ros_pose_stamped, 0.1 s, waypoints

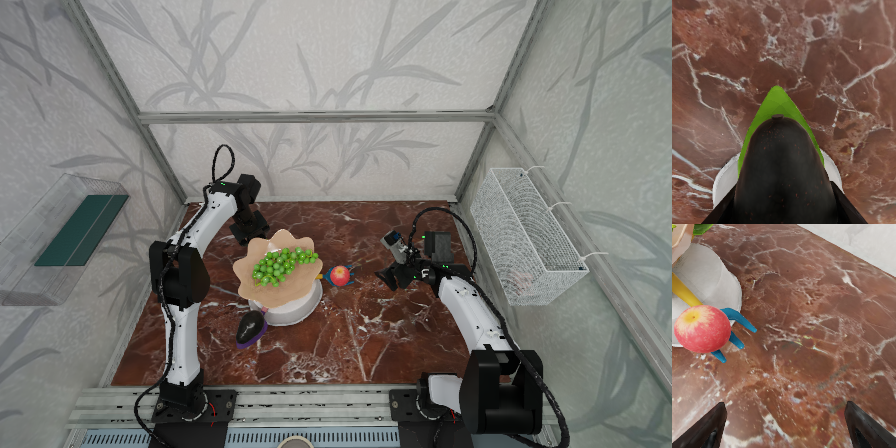R 326 -211 164, 53 56 -64, 72 -69 -1, 84. L 454 200 124, 14 -4 -99, 58 -80 12, 57. Camera -126 -63 886, 64 0 -76, 0 -100 0
right_pose: {position: {x: 0.3261, y: -0.2113, z: 0.1645}, orientation: {x: -0.834, y: -0.354, z: -0.388, w: 0.169}}
right_gripper: {position: 0.0841}
left_pose: {position: {x: 0.4535, y: 0.1996, z: 0.1241}, orientation: {x: 0.948, y: 0.311, z: 0.058, w: 0.042}}
left_gripper: {position: 0.0572}

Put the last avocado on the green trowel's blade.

right_pose: {position: {x: 0.3254, y: -0.2114, z: 0.1641}, orientation: {x: -0.834, y: -0.354, z: -0.387, w: 0.169}}
right_gripper: {position: 0.0838}
left_pose: {position: {x: 0.4555, y: 0.1976, z: 0.1241}, orientation: {x: 0.946, y: 0.313, z: 0.063, w: 0.045}}
left_gripper: {position: 0.0864}
